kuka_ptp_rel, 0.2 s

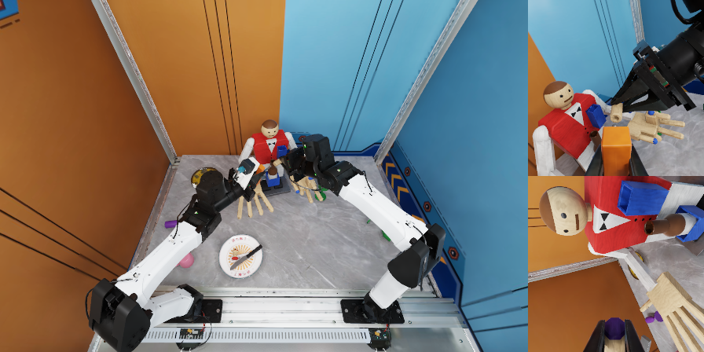R joints 35 96 98 -30 -3 89, 411 -6 334, 69 54 -48, -39 -29 -88, 17. L joints -28 67 54 10 17 16, 336 73 361, 70 -71 -5, -69 -67 -26, 18. Camera -123 55 885, 64 1 -77, 0 -100 -1

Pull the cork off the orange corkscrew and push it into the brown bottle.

R: PTP_REL {A1 0.07, A2 0.00, A3 0.00, A4 0.00, A5 0.10, A6 0.04}
R: GRIP(0.2)
L: PTP_REL {A1 0.05, A2 0.03, A3 0.11, A4 -0.08, A5 0.03, A6 0.00}
L: GRIP(0.0)
